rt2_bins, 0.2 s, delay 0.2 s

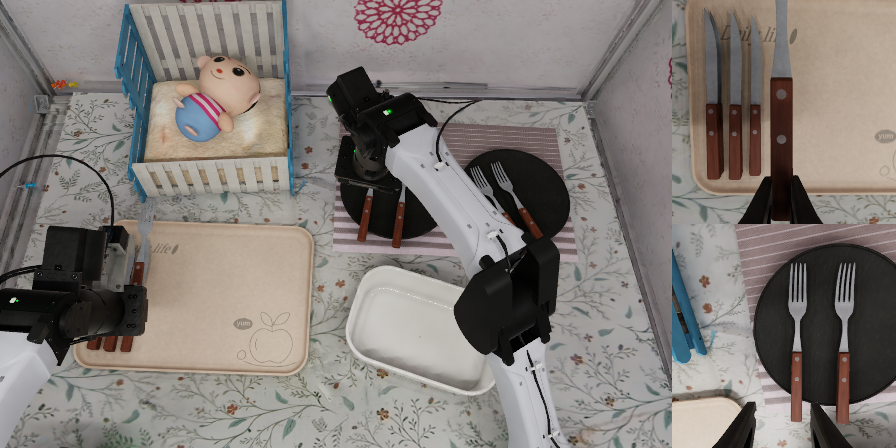R 467 -73 127, 32 1 -95, -19 -98 -7, 41. L 243 284 110, 34 -4 -94, -2 -100 4, 14. Camera 5 0 858, 45 -3 -89, -1 -100 3

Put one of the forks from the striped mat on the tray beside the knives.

0 128 128 114 129 127 128 139 128 128 114 129 127 128 255
